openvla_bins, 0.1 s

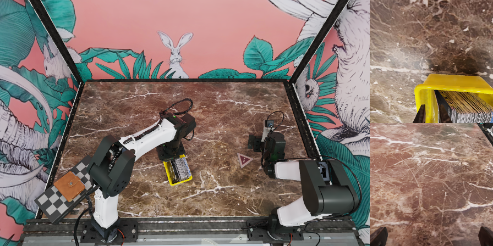R 350 56 971, 12 -45 88, 99 2 -13, 95. L -67 149 890, -15 58 80, 94 -17 30, 14. Camera 893, 1 -54 -84

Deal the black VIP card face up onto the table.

128 128 128 128 128 128 255 128 130 127 127 128 129 19
